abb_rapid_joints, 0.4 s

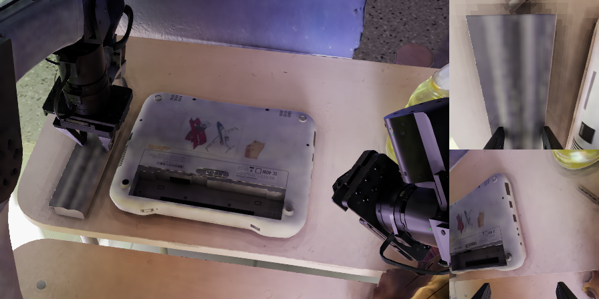R joints 34 67 49 -34 1 56, 266 -82 122, 53 34 -78, -23 -83 -51, 60. L joints 1 111 85 -65 -4 3, 357 281 31, -1 7 -100, -3 -100 -7, 36. Camera -116 -1 706, 58 12 -80, 19 -98 -1
T_ROB_R: MoveAbsJ [34.4,66.6,49.3,-33.9,1.0,56.0], vmax, fine, tool0;
T_ROB_R: g_MoveTo 60.1;
T_ROB_L: MoveAbsJ [1.5,110.5,84.6,-64.7,-3.9,2.8], vmax, fine, tool0;
T_ROB_L: g_MoveTo 36.4;

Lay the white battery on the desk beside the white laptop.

T_ROB_R: g_MoveTo 59.8;
T_ROB_L: MoveAbsJ [1.5,110.5,85.2,-65.3,-3.9,2.7], vmax, fine, tool0;
T_ROB_L: g_MoveTo 56.4;
